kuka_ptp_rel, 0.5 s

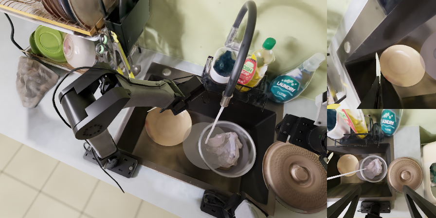R joints -18 63 74 -75 -8 -16, 233 -278 453, 46 0 -89, -1 -100 -1, 92. L joints -36 96 51 -25 -24 6, 322 92 243, 50 17 -85, -49 -75 -44, 4. Camera -38 4 907, 41 16 -90, 37 -93 1

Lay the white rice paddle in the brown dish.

R: GRIP(91.7)
L: PTP_REL {A1 0.19, A2 19.28, A3 1.82, A4 9.82, A5 6.91, A6 5.70}
L: GRIP(0.0)
